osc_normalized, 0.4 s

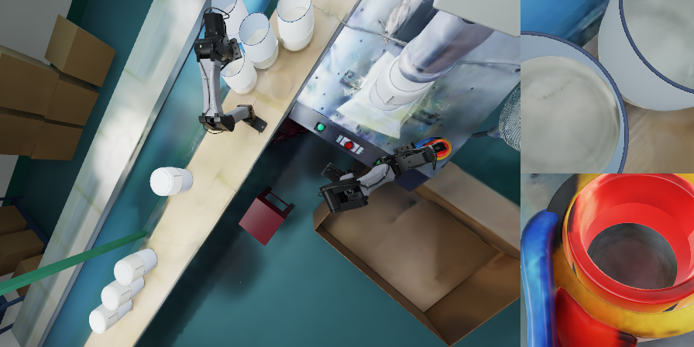R 265 -463 60, 61 -37 -70, -50 -86 2, 54. L 189 434 251, 38 32 -87, 72 -69 6, 47. Camera -49 -142 968, -18 22 -96, 55 -79 -28

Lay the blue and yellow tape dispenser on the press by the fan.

[0.012, -0.022, -0.090, -0.005, -0.001, -0.012, 0.72, -0.285, 0.180, -0.019, 0.114, 0.046, 0.156, 0.00]
